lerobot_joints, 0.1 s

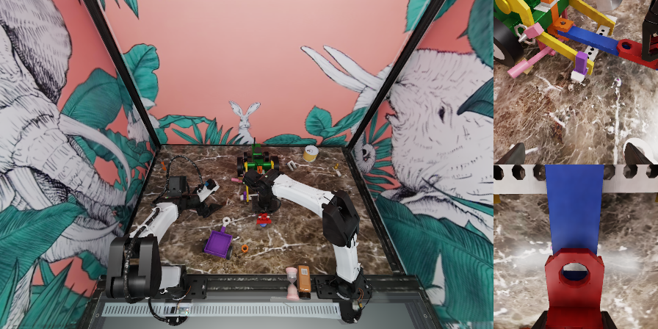R joints 47 118 98 -68 1 45, 273 -14 78, 2 0 -100, 3 -100 0, 36. L joints 2 77 42 -20 47 47, 307 188 125, 40 -73 -56, -88 -48 0, 76. Camera -118 71 880, 63 -2 -77, 0 -100 2
{"right_j1.pos": 47.4, "right_j2.pos": 117.7, "right_j3.pos": 97.6, "right_j4.pos": -68.5, "right_j5.pos": 1.5, "right_j6.pos": 45.1, "right_grip.pos": 39, "left_j1.pos": 1.6, "left_j2.pos": 76.9, "left_j3.pos": 41.7, "left_j4.pos": -19.8, "left_j5.pos": 47.3, "left_j6.pos": 47.4, "left_grip.pos": 83}

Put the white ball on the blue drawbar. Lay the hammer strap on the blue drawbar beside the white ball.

{"right_j1.pos": 47.3, "right_j2.pos": 117.4, "right_j3.pos": 97.0, "right_j4.pos": -67.9, "right_j5.pos": 1.1, "right_j6.pos": 45.0, "right_grip.pos": 52, "left_j1.pos": 1.6, "left_j2.pos": 76.9, "left_j3.pos": 41.7, "left_j4.pos": -19.8, "left_j5.pos": 47.3, "left_j6.pos": 47.4, "left_grip.pos": 83}
